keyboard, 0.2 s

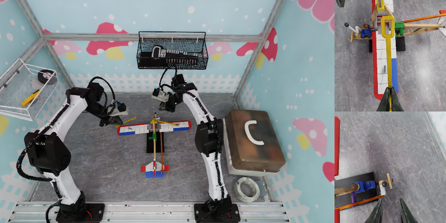R -28 720 607, -65 74 16, 18 -6 98, 25. L -225 682 473, 62 79 1, 3 -2 -100, 4. Camera 883, 1 78 63, 100 -1 0

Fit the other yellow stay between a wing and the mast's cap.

L> d16 f19 s4 k1 x4
